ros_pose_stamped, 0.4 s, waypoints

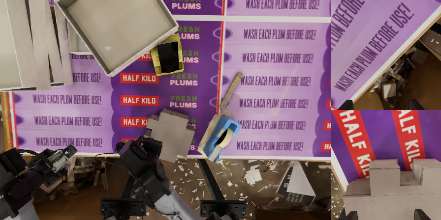R 337 104 126, 7 11 -99, 96 -27 4, 55. L 297 415 177, 0 0 -100, -78 -63 0, 56. Camera 576 43 846, -14 0 -99, 2 -100 -1
right_pose: {position: {x: 0.3365, y: 0.1045, z: 0.1264}, orientation: {x: -0.793, y: -0.606, z: -0.063, w: 0.023}}
right_gripper: {position: 0.0552}
left_pose: {position: {x: 0.2974, y: 0.4148, z: 0.1767}, orientation: {x: -0.903, y: 0.429, z: 0.002, w: 0.001}}
left_gripper: {position: 0.0556}

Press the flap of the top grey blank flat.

right_pose: {position: {x: 0.3344, y: 0.0038, z: 0.1202}, orientation: {x: -0.790, y: -0.609, z: -0.067, w: 0.013}}
right_gripper: {position: 0.0560}
left_pose: {position: {x: 0.2973, y: 0.4147, z: 0.1769}, orientation: {x: -0.903, y: 0.429, z: 0.001, w: 0.001}}
left_gripper: {position: 0.0557}
